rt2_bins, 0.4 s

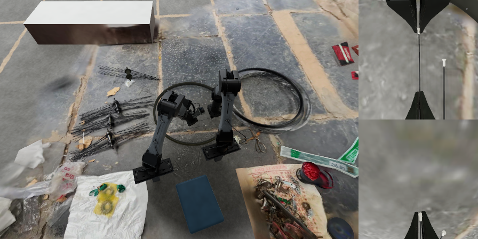R 294 -295 17, -1 7 -100, -100 1 1, 7. L 294 -174 26, 0 -64 -77, -100 0 0, 3. Camera -344 167 1143, 52 -17 -84, -32 -95 0

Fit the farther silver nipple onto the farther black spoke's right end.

0 129 127 125 130 127 129 254 127 128 121 127 128 127 255
